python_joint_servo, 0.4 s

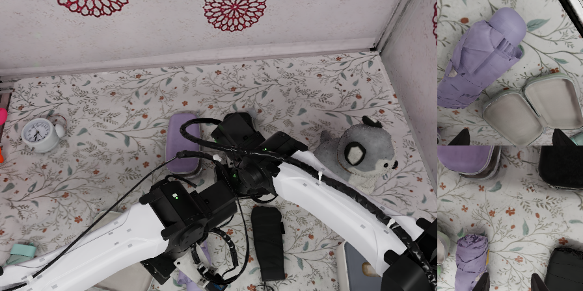R joints 34 98 76 -53 -6 31, 296 -78 131, 18 24 -95, 11 -97 -23, 35. L joints -58 106 87 -79 -5 78, 176 48 128, 2 17 -99, -69 72 11, 72. Camera 21 -40 833, 48 -3 -88, -8 -100 -1
right.servo_j([0.590, 1.706, 1.324, -0.917, -0.111, 0.536])
right.gripper.move(0.035)
left.servo_j([-1.017, 1.857, 1.524, -1.370, -0.094, 1.353])
left.gripper.move(0.072)

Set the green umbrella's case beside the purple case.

right.servo_j([0.657, 1.817, 1.366, -0.617, -0.157, 0.626])
right.gripper.move(0.009)
left.servo_j([-0.999, 1.726, 1.399, -1.279, -0.104, 0.934])
left.gripper.move(0.067)
